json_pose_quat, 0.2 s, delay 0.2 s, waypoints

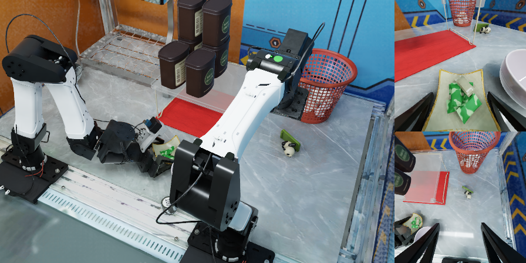R 253 -306 256, 61 6 -79, 5 -100 -4, 72. L 192 -22 26, 72 -55 -42, -61 -80 -1, 94. Camera -437 -434 807, 66 32 -68, 44 -90 0
{"right": {"position": [0.253, -0.306, 0.256], "rotation": [0.028, -0.947, -0.015, -0.320], "gripper": 0.072}, "left": {"position": [0.192, -0.022, 0.026], "rotation": [0.168, 0.798, -0.272, 0.511], "gripper": 0.094}}

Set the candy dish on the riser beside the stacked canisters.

{"right": {"position": [0.259, -0.316, 0.270], "rotation": [0.003, -0.940, -0.002, -0.340], "gripper": 0.073}, "left": {"position": [0.197, -0.026, 0.022], "rotation": [0.178, 0.798, -0.265, 0.512], "gripper": 0.095}}
